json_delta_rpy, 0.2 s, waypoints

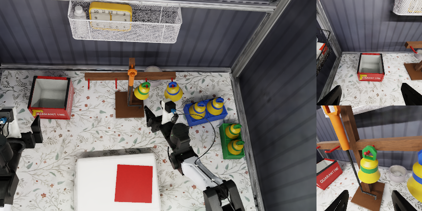R 457 -131 218, 90 42 -11, 39 -90 -17, 67. L 357 305 337, 93 0 -36, 0 -100 0, 92. Camera 2 -2 1205, 42 -13 -90, -6 -99 12

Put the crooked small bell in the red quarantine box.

{"right": {"position": {"x": 4.5, "y": 4.5, "z": 12.9}, "rotation": {"roll": 1.0, "pitch": -1.9, "yaw": -0.3}}, "left": {"position": {"x": 0.3, "y": -0.7, "z": 0.9}, "rotation": {"roll": 0.1, "pitch": -0.1, "yaw": 0.2}}}
